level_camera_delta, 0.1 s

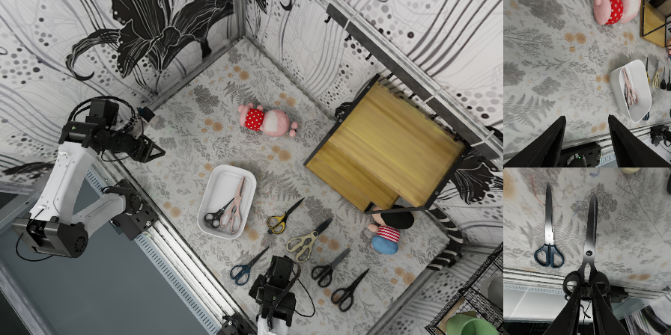R 43 896 -217, -6 99 -15, 84 -3 -54, 17. L -306 833 225, 55 83 7, 70 -42 -57, 58. Camera 997, 0 98 19, 100 0 0

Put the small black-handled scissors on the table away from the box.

R543511444504511497483 L500500500500500500501
